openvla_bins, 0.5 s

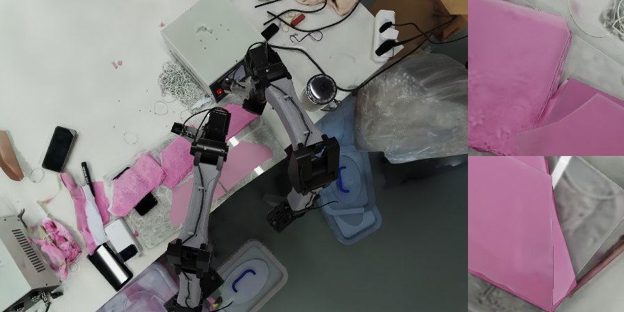R 59 -177 862, -16 7 98, 36 -92 12, 25. L -97 -57 835, -26 -21 94, 41 -91 -8, 26. Camera 937, 0 -12 -99

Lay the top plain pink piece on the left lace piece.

128 127 128 130 127 128 68 131 124 131 127 128 127 73
